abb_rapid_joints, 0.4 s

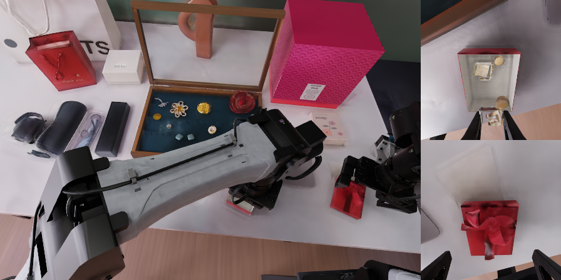R joints -17 78 47 -60 0 13, 194 -369 56, -1 1 -100, -51 -86 0, 94. L joints -64 135 121 -76 0 -34, 198 -102 58, -1 1 -100, -51 -86 -1, 26. Camera 55 -1 553, 51 -5 -86, -5 -100 3
T_ROB_R: MoveAbsJ [-16.9,77.9,46.9,-59.7,-0.1,13.4], vmax, fine, tool0;
T_ROB_R: g_MoveTo 94.1;
T_ROB_L: MoveAbsJ [-64.3,134.8,120.6,-76.5,0.2,-34.1], vmax, fine, tool0;
T_ROB_L: g_MoveTo 26.2;

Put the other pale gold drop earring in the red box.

T_ROB_R: MoveAbsJ [-17.2,81.5,42.3,-51.1,-0.3,12.8], vmax, fine, tool0;
T_ROB_R: g_MoveTo 94.4;
T_ROB_L: MoveAbsJ [-64.4,135.1,116.0,-71.3,0.2,-34.2], vmax, fine, tool0;
T_ROB_L: g_MoveTo 21.8;
